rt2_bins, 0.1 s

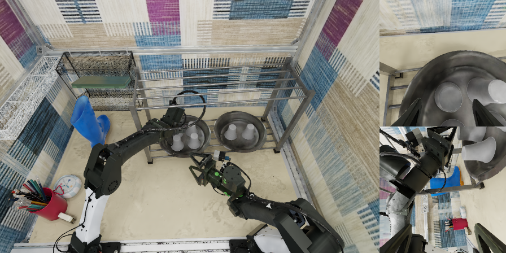R 277 -74 184, 65 76 -6, -10 2 -99, 86. L 517 7 134, 73 -6 -68, -7 -100 1, 66. Camera -111 -64 885, 63 0 -78, -2 -100 -1

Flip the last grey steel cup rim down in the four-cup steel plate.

0 128 128 128 128 128 128 19 118 129 132 128 119 128 37
